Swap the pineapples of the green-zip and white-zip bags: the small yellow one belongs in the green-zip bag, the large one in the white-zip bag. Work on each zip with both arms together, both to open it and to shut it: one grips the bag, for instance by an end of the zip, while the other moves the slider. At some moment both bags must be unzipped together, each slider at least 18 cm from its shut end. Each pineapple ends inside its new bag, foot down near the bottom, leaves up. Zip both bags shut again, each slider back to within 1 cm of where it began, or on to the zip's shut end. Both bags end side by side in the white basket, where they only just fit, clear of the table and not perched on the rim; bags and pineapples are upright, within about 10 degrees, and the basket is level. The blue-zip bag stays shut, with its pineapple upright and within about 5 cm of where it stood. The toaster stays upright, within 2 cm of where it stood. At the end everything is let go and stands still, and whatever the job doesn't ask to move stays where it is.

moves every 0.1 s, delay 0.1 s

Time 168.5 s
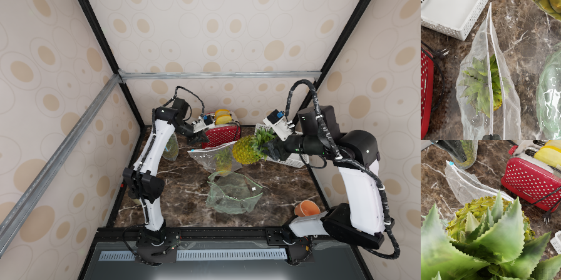C550 R544611337447566553571500571055 L495642366573569505508499400000

L516530506501499508500
L513524507503499505500
L510521507503499503500
L507519506502499502500
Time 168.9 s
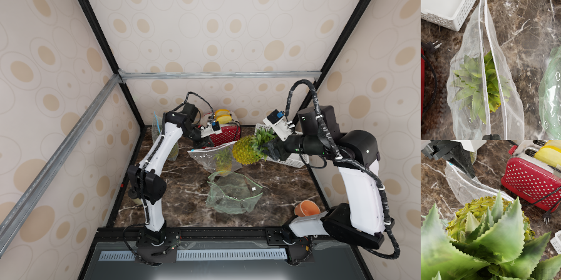C550 R544611337447566553571500571055 L500650366568573503507498400000

L505510504503499500500
L505506502504500500500
L505506501503500500500
L506504499504500500500
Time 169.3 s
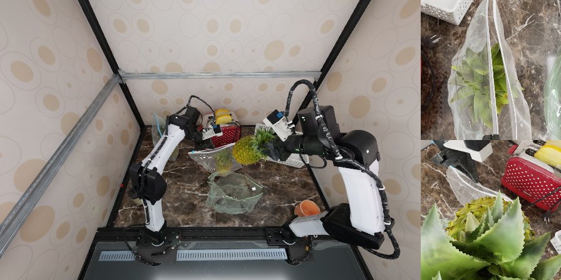C550 R544611337447567552571500571055 L501657368567575503508497400000

L506505499504500500500
L505505498503500500500
L504501498504501499500
L503496498504501499500
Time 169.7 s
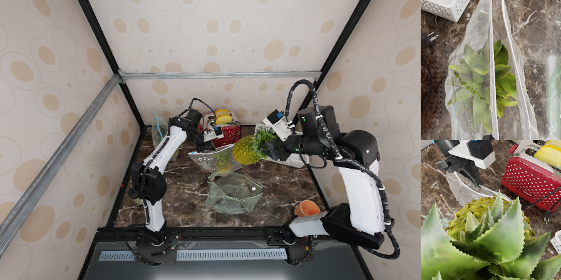C550 R544611337447567552571500571055 L502660368566575503509496400000

L503494497504501499500
L502493496504501499500
L502493496504501499500
L502493496504501499500
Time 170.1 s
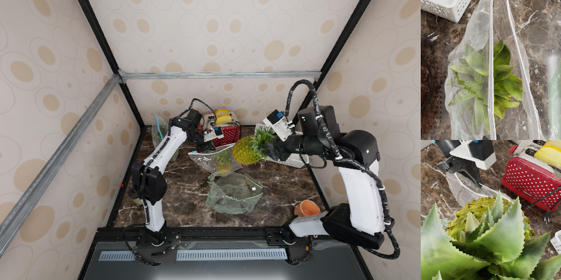C550 R544611337447567552571500571055 L502661368566575503508497400000

L502494497503500499500
L501495498
hold
hold
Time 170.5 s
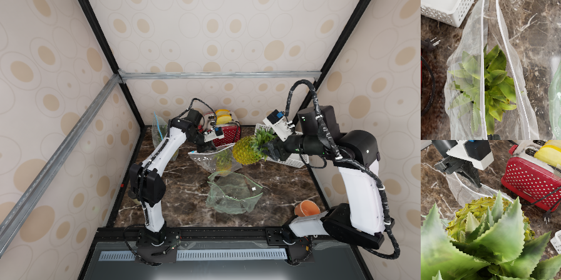C550 R544611337447567552571500571055 L503659367567574505508500400000

hold
hold
L500501500500500500540
L500501500500500500540
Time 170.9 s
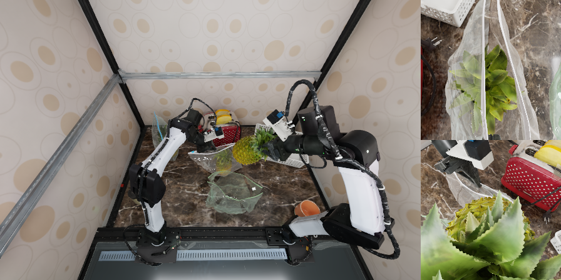C550 R544611337447567552571500571055 L503659367567574506508500400008

L500501500500500500540
L500500500500500500540
L500499500500500500540
L500499500500500500526
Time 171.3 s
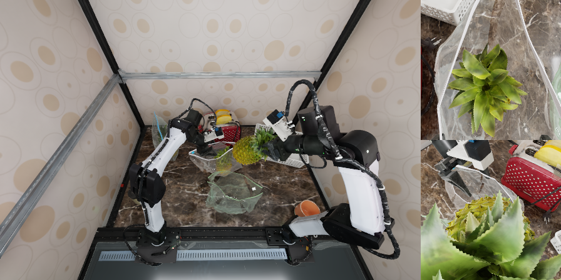C550 R544611337447567552571500571055 L503659367567574506508500400066

L500500500500500500511
hold
hold
hold
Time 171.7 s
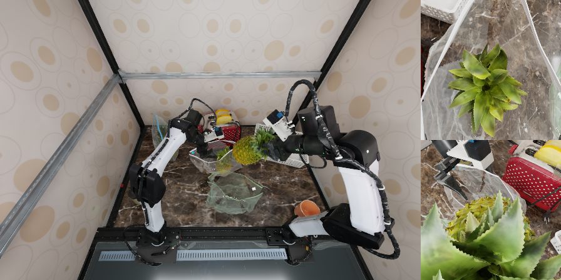C550 R544611337447567552571500571055 L503659367567574506508500400093

L508512502500500500489
L516524505500500500489
L516524505500500500494
L519527509
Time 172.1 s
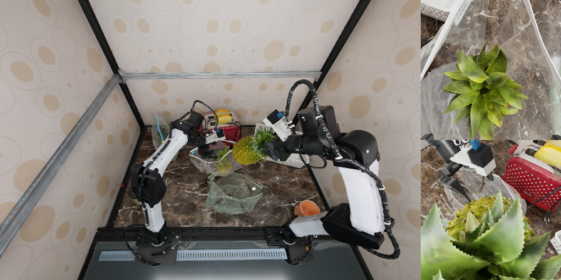C550 R544611337447567552571500571055 L505663367567574505508499400082

L521531513
L518530512
L518534512
L515535512
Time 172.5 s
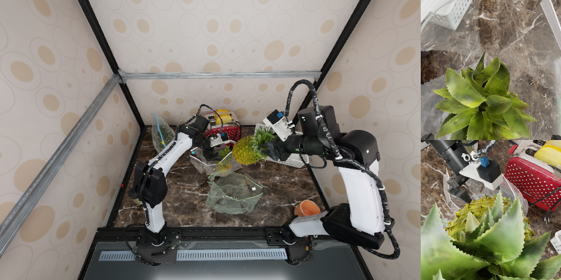C550 R544611337447567552571500571055 L510668368568573506507501400082

L514535511
L511530510
L509526509
L507524508
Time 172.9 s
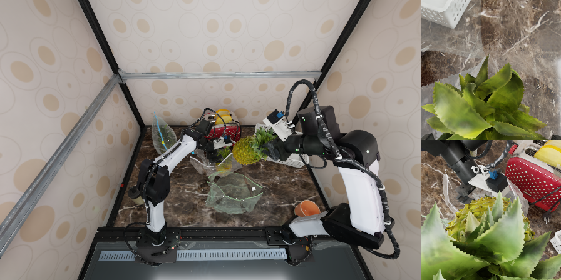C550 R544611337447567552571500571055 L514675369568574506508501400082

L506525506
L505525505
L505525505
L504523505
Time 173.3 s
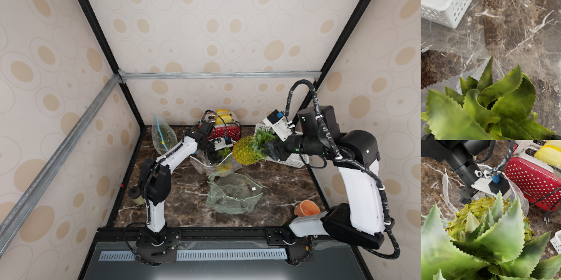C550 R544611337447567552571500571055 L515678370568573507508502400082

L505523505
L505523504
L504520504
L503519503
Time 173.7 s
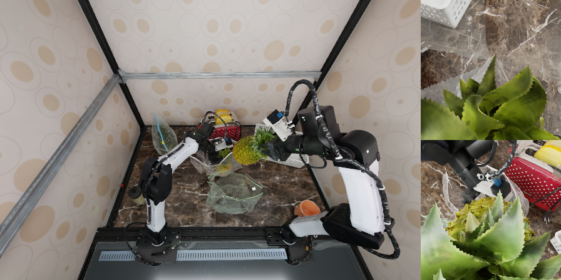C550 R544611337447567552571500571055 L516680371568573507508502400082

L502517503
L502516502
L501516502498500502500
L501517502497500502500
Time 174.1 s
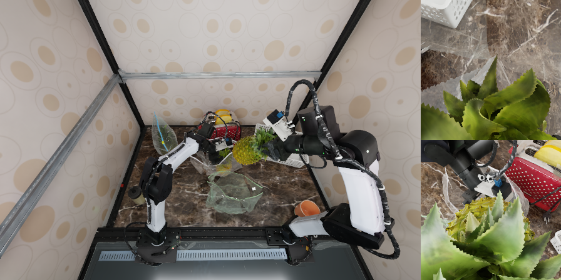C550 R544611337447567552571500571055 L516681371568573507508503400082

L501515502
L500509501
L500502500
L500498500
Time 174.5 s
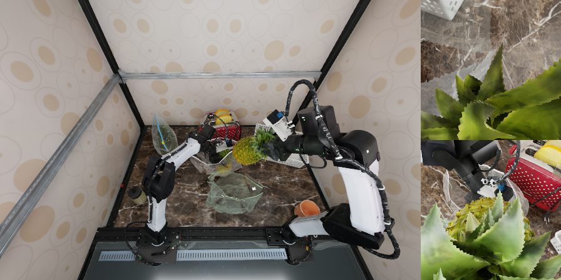C550 R544611337447567552571500571055 L517685371567574505508500400082

L500498500
L500498500
L500498500
L500498500
L500498500
L500498500
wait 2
L500498500501500500460
L500498500501500500460
L500498500501500500460
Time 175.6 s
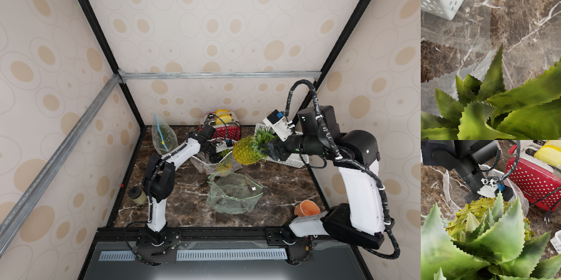C550 R544611337447567552571500571055 L517685371567574505508500400063

L500498500501500500460
L500498500500500499460
L500498500500500499460
L500498500501500500460
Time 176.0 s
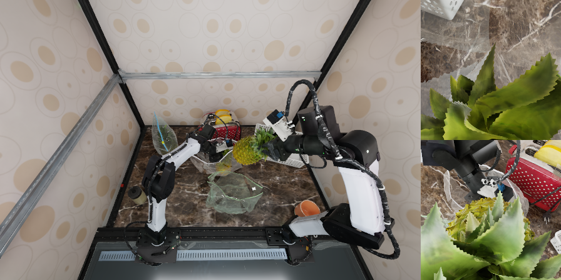C550 R544611337447567552571500571055 L517685372567574506508500400047

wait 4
L495486499
L490473499
L485461498
L483450498
L478443499502499498490
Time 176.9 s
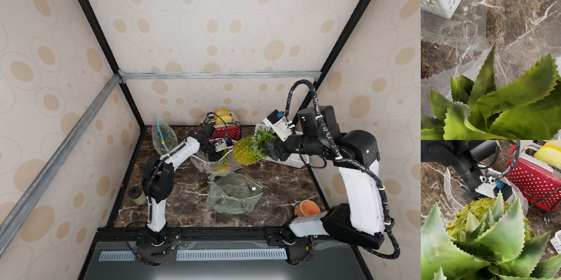C550 R544611337447567552571500571055 L515681371565575505509499400047

L474443497501497498490
L471444494499495499490
L470444492498494499490
L473443491498491499490
